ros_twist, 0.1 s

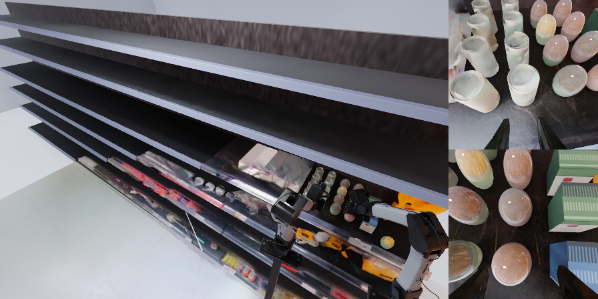R 376 -50 87, 64 -5 -76, -7 -100 1, 75. L 341 151 105, 79 -20 -59, -24 -97 1, 31. Camera -677 205 1094, 71 39 -59, 48 -88 0

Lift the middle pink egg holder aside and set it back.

right_twist: {linear: {x: 0.002, y: 0.019, z: -0.014}, angular: {x: -0.05, y: -0.03, z: -0.06}}
right_gripper: {position: 0.074}
left_twist: {linear: {x: 0.000, y: 0.000, z: 0.000}, angular: {x: 0.00, y: 0.00, z: 0.00}}
left_gripper: {position: 0.030}
